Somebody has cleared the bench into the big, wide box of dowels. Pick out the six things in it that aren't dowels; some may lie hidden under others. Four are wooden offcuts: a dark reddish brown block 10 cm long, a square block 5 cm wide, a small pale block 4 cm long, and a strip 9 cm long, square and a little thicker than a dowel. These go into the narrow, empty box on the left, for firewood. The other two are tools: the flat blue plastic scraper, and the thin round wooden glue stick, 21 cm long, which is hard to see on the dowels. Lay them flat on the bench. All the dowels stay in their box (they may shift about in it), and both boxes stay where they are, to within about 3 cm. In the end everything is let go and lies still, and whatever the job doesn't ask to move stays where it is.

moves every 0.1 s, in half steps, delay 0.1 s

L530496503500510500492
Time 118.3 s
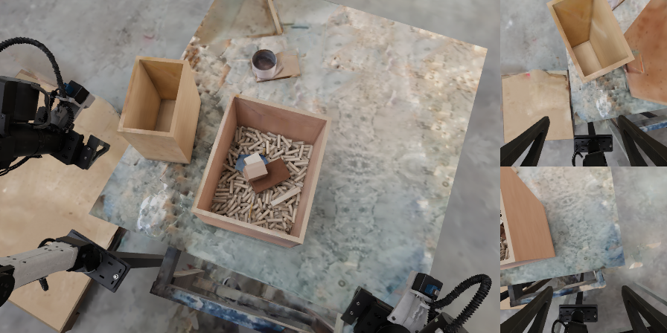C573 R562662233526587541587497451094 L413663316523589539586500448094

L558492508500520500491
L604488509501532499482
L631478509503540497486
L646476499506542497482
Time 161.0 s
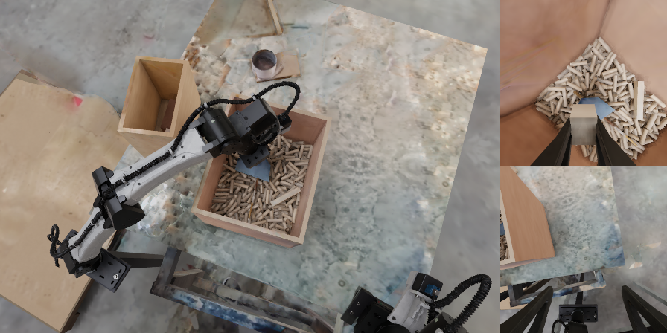C573 R562662233526588541587497451094 L509700321535592517548498412028

L500508500
L500510500
L500508500
L500508500
L500508500
L500510500
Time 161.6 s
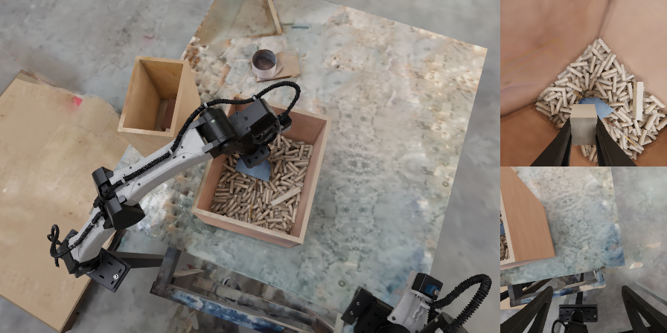C573 R562662233526588541587497451094 L509699321536592517548498413028

L500512500
L499512499
L499512499
L499514499
R491498527501484501500 L499484499501500496490
R481496556503466503500 L501454499502498489490
R467494589506446503491 L494410500506496479490
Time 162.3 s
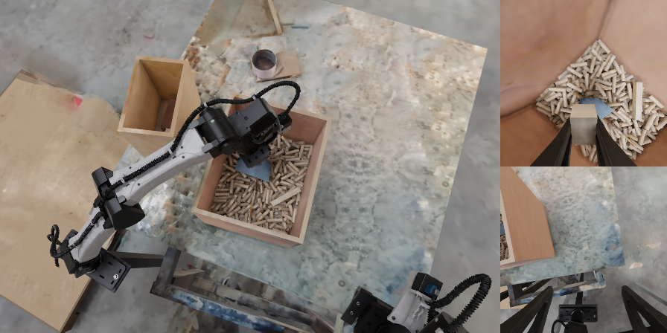C573 R562662234525588541588497452094 L509699321536592517548497413028

R452494614509430505491 L487364502510494468490
R440492621513424504489 L464324513516488463490
R434490621516420504494 L443296518520482458490
R428490619518420501495 L411310535518472465490
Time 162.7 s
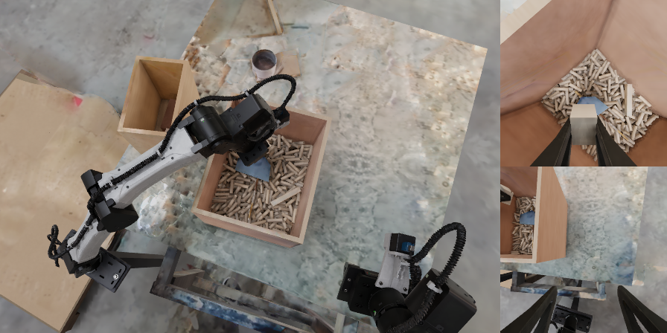C573 R555662249508588548598501482082 L508687321543588522551497414028

R427490620521420501500 L386344550515464475490
R421494620523420499500 L366398559510456490490
R415498621523420499500 L351438561504452501490
R410504621525422499500 L338468557499448510490
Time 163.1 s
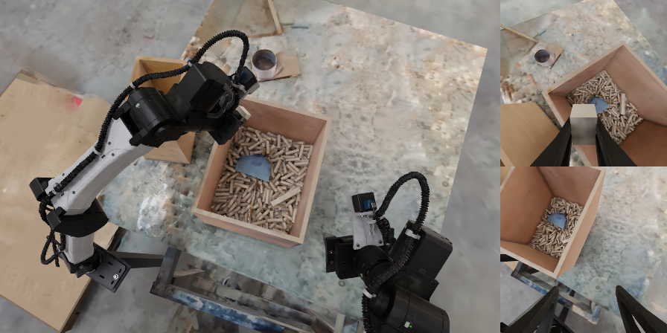C573 R544663266488584553598501520078 L493663329550578537564495423028

R406508620528422499500 L332476555499446513490
R401518618528422499500 L329490552498444514490
R398522619531422499500 L329502549496442519490
R397536614528426499500 L335528543492444520490
